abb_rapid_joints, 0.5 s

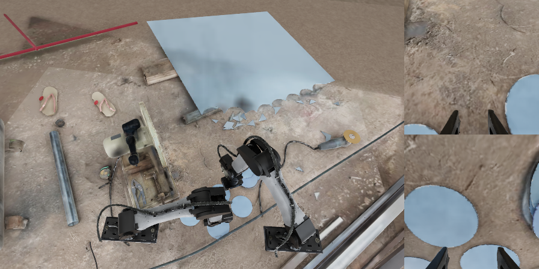R joints 35 154 71 -7 -3 11, 276 -103 65, -4 5 -100, 41 -91 -6, 51. L joints -74 171 79 -2 -52 -92, 213 39 46, 75 25 -62, 29 -95 -4, 31. Camera -111 44 1224, 52 1 -85, 5 -100 2
T_ROB_R: MoveAbsJ [35.1,154.1,70.9,-6.9,-3.5,11.1], vmax, fine, tool0;
T_ROB_R: g_MoveTo 51.3;
T_ROB_L: MoveAbsJ [-74.5,170.8,78.7,-2.2,-51.8,-92.5], vmax, fine, tool0;
T_ROB_L: g_MoveTo 31.2;

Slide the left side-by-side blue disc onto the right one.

T_ROB_R: MoveAbsJ [34.8,159.8,74.8,-5.0,-3.7,10.9], vmax, fine, tool0;
T_ROB_R: g_MoveTo 50.1;
T_ROB_L: MoveAbsJ [-75.7,172.7,83.7,-6.6,-51.5,-94.4], vmax, fine, tool0;
T_ROB_L: g_MoveTo 31.8;
